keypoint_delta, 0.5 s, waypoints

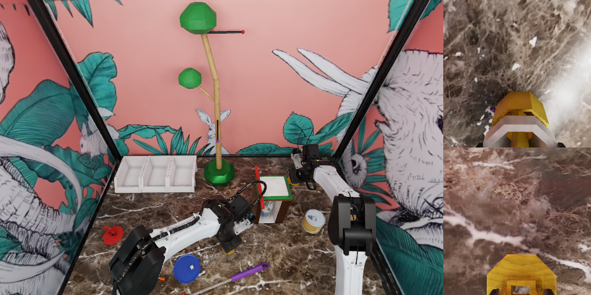R 325 813 609, -6 87 49, 99 0 12, 29. L 17 817 322, 12 99 9, 52 1 -85, 45. Camera 882, -1 71 70, 100 1 0

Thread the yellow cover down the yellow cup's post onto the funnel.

R501503501528500504470500497 L499522499472499536520500459
